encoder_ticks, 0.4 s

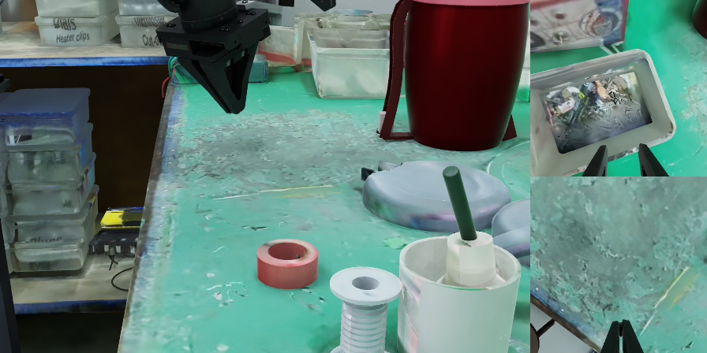R joints 35 127 109 -54 -1 -12, 412 -19 82, 23 19 -96, 72 -69 4, 5. L joints 10 134 130 -60 16 27, 556 368 140, 45 -19 -87, -36 -93 2, 29. Camera 420 -713 256, 3 94 -35, 100 -4 -1
2442,3496,3290,1433,2038,1912,5,2165,3577,3532,1367,2231,2355,29

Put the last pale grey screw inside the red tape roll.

2355,3402,3202,1445,1985,1817,2,2181,3502,3453,1319,2208,2384,30
